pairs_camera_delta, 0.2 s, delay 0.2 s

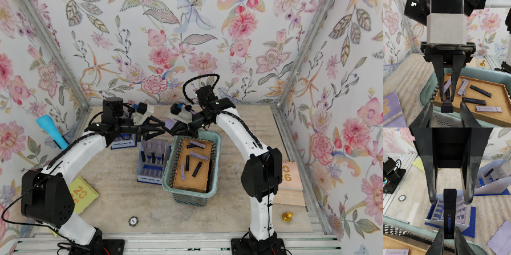R -69 16 789, -86 38 34, -9 -77 64, 12. L -112 1 765, 98 5 20, 10 76 -64, 34. Camera 884, -1 -63 -78

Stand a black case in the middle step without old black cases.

R: position x=+0 y=+0 z=+0 grip=-5 | L: position x=+0 y=+0 z=+0 rotation rx=+0.0 ry=+0.1 rz=+0.0 grip=-27
